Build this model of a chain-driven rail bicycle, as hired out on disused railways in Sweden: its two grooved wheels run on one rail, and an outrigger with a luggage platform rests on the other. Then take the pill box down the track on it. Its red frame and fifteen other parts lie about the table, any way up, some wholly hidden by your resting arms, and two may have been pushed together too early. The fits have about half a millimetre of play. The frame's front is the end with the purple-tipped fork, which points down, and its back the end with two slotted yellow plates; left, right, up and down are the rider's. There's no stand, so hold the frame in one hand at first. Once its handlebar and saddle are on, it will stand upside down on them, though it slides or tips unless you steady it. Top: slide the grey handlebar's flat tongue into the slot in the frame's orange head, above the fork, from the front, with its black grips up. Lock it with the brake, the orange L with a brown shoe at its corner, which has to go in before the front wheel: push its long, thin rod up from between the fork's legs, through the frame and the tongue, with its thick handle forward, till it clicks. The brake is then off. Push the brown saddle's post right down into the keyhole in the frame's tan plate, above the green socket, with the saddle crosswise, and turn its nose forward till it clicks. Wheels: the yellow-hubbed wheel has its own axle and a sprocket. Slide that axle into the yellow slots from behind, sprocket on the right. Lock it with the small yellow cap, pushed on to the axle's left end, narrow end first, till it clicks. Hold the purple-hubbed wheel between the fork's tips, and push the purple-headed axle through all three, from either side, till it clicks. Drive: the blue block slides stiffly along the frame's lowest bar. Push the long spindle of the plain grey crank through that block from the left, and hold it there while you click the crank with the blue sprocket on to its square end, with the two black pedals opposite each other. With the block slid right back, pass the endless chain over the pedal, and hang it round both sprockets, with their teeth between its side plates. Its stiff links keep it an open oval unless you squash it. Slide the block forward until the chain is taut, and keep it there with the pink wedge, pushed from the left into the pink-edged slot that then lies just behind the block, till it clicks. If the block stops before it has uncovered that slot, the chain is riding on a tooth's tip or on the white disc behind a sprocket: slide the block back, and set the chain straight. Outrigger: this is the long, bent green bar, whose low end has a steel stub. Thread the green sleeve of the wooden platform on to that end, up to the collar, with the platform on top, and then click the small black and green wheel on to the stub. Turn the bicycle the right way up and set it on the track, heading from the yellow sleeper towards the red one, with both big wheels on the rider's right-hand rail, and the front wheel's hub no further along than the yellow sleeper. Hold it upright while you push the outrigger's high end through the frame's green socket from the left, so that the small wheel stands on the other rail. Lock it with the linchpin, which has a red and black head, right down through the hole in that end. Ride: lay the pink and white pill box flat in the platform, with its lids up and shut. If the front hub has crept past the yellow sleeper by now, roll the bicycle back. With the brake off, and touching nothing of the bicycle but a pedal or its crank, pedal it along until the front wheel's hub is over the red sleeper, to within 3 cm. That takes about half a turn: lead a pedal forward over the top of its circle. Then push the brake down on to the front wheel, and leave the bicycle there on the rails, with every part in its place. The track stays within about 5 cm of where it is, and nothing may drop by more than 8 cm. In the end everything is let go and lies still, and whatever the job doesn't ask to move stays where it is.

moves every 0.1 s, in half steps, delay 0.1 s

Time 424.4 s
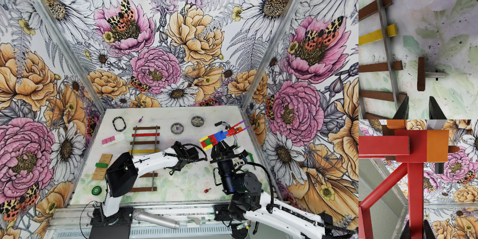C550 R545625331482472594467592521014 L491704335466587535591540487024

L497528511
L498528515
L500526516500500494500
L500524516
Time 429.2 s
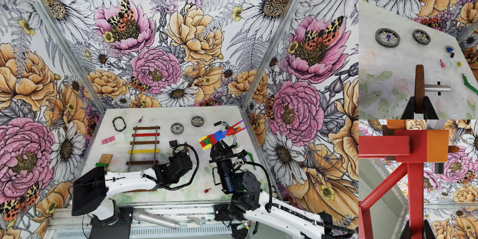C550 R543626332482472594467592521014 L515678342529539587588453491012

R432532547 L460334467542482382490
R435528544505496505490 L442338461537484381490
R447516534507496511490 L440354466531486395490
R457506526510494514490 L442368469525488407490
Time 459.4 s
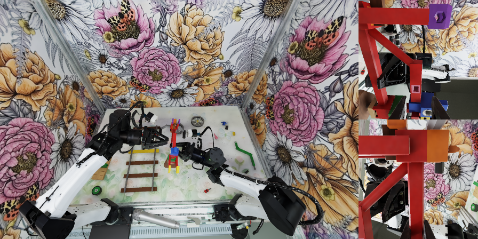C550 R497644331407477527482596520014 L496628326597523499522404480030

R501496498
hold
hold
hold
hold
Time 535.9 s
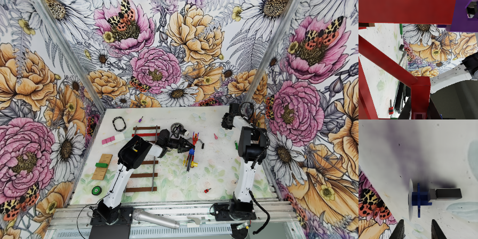C550 R588710417498582557473554420032 L530696355597500476500400500016

R504512515502496501500 L500506500
R504514514 L500506500
R504516514 L500506500
R501512510 L500506500
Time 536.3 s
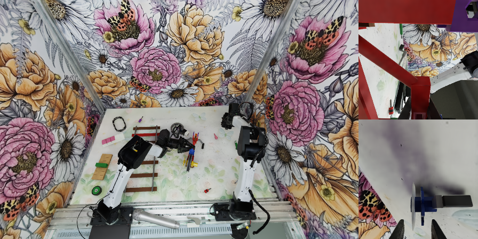C550 R589712419498582557473555421032 L530696355597500476500400500016

R500508506 L500506500
R499502504 L500506500
R501500504502496501492 L500506500
R501500504502496501492 L500506500
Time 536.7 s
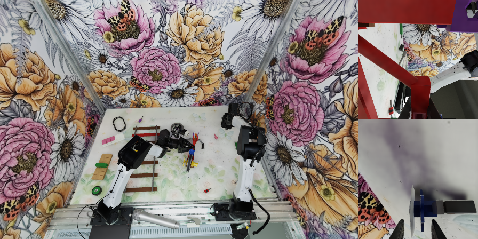C550 R589713419498582557473555421030 L530696355597500476500400500016

R501500504502496501495 L500506500
L500506500
L500506500
L500506500
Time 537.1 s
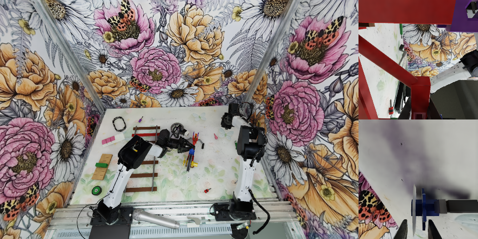C550 R588713420497581558474555421024 L530696355597500476500400500016

R499504498500498500476 L500506500
R499502498500500500476 L500506500
R501502498500500500488 L500506500
R501502498500502500489 L500506500
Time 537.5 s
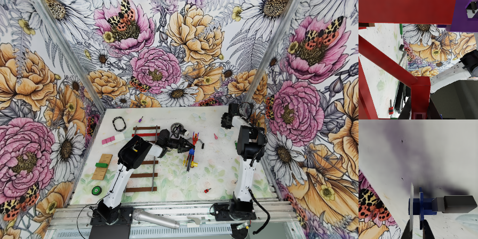C550 R588713420496581558475556421012 L530696355597500476500400500016

R501502498500502500489 L500506500
R501504498 L500506500
R501504496 L500506500
R501504496 L500506500
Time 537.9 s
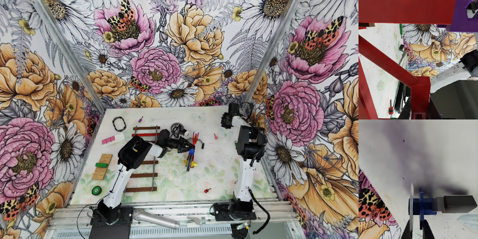C550 R588712421496581559475556421012 L530696355597500476500400500016

R500504494 L500506500
R501504496 L500506500
R501502496 L500506500
L500506500
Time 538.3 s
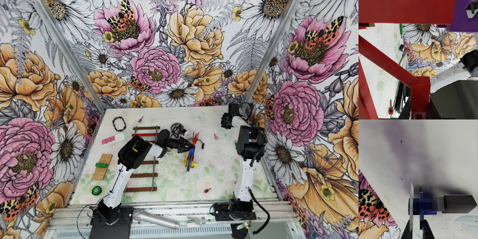C550 R588713420496581559475556421012 L530696355597500476500400500016

L500506500
L500506500
L500506500
L500506500
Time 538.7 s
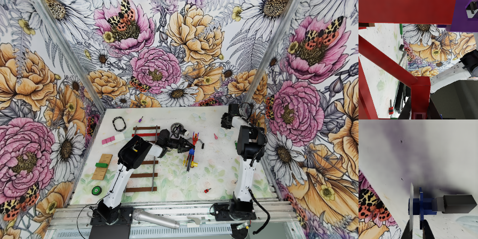C550 R588713420496581559475556421012 L530696355597500476500400500016

R501490496 L500506500
R499478496 L500506500
R490456494498498499490 L500506500
R483432492497496497490 L500506500
R454408481498486486490 L500506500
R424384476504476476490 L500506500
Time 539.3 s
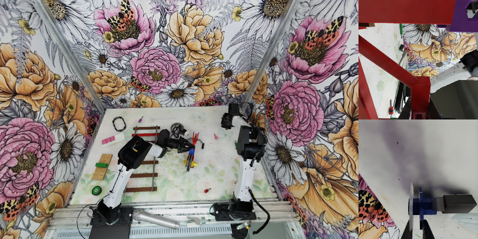C550 R588713418497583556475553419012 L530696355597500476500400500016

R386364466509460465490 L500506500
R368362452512450458490 L500506500
R372378430508446450490 L500506500
R386396418505446447490 L500506500
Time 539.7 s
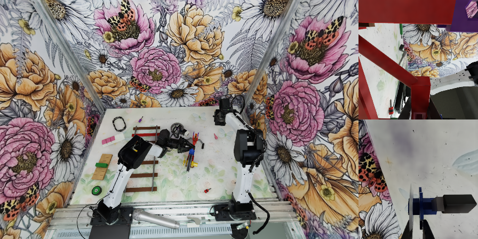C550 R569696413497581558498558418012 L530696355597500476500400500016

R401406406506446443490 L500506500
R409406398508444442490 L500506500
R417404389509444440490 L500506500
R423398386514442441490 L500506500
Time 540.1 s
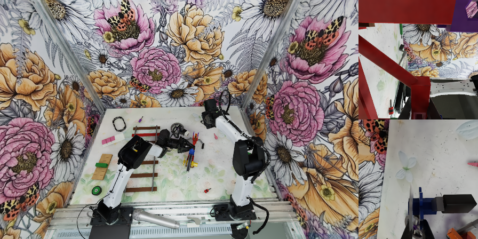C550 R549683399500581559535556425012 L530696355597500476500400500016

R433404379515442438490 L500506500
R444412372514440436490 L500506500
R447430377511436437490 L500506500
R447446384507432438490 L500506500
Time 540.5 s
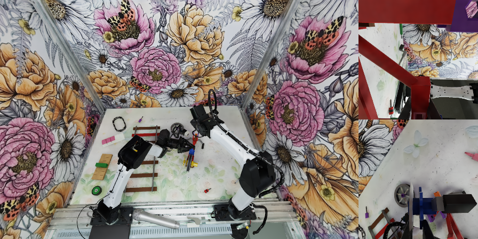C550 R534670379500576565571546446012 L530696355597500476500400500016

R447470392502428437490 L500506500
R446486394498424438490 L500506500
R448494394498422438490 L500506500
R452492395499422440490 L500506500
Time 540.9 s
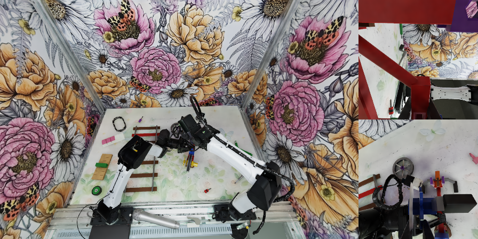C550 R521666361495576564595524479012 L530696355597500476500400500016

R462488392502420444490 L500506500
R470486394504420445490 L500506500
R479484394505420447490 L500506500
R483486395507420447490 L500506500
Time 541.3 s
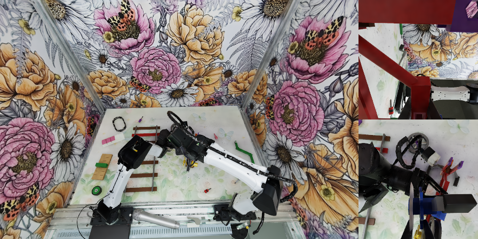C550 R512666344488579560598499520012 L530696355597500476500400500016

R490488397509420446490 L500506500
R496490398511418446490 L500506500
R504490404511420448490 L500506500
R509488409512422449490 L500506500
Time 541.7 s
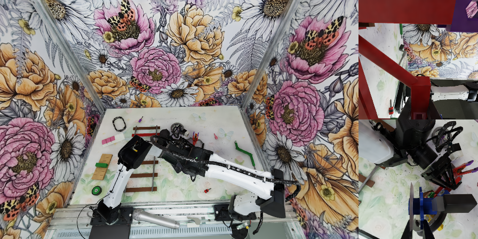C550 R507666326482582555578478558012 L530696355597500476500400500016

R517488415515426453490 L500506500
R520490418515426453490 L500506500
R525490421517424454490 L500506500
R527490423517422454490 L500506500
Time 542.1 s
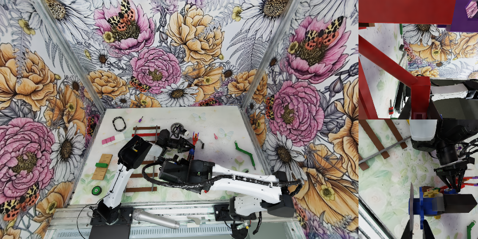C550 R506665311479583551543461581012 L530696355597500476500400500016

R515508447521428455490 L500506500
R500526469524434459490 L500506500
R473560515530446463490 L500506500
R446580545534456471490 L500506500
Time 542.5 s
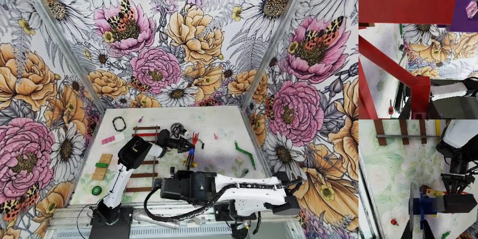C550 R507668302478584550504450587012 L530696355597500476500400500016

R433594569535462476490 L500506500
R430596582537466482490 L500506500
R443592589538468486490 L500506500
R449588592540468486490 L500506500
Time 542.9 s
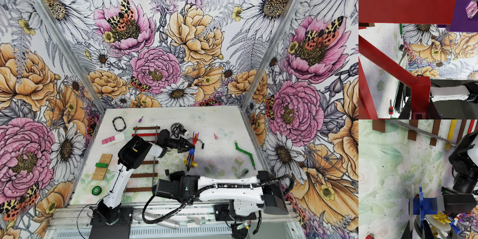C550 R502687311482581556479441578012 L530696355597500476500400500016

R459572581536472489490 L500506500
R467556571534476489490 L500506500
R469532549526482497490 L500506500
R474520534519488501490 L500506500
